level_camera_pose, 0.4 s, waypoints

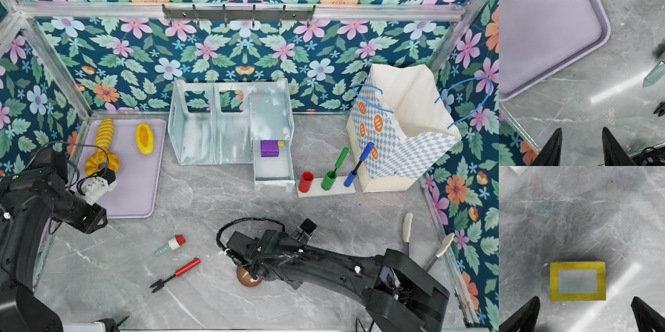R 116 794 216, 36 86 36, 72 -1 -70, 91. L -371 711 280, 7 99 15, 89 1 -46, 39. Camera 853, 1 85 53, 100 -1 0
R529698304536586536572499430091 L407678320507599515589501454039

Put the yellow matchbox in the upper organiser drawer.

R531708308534587537573501432092 L407678320507599515589501454040
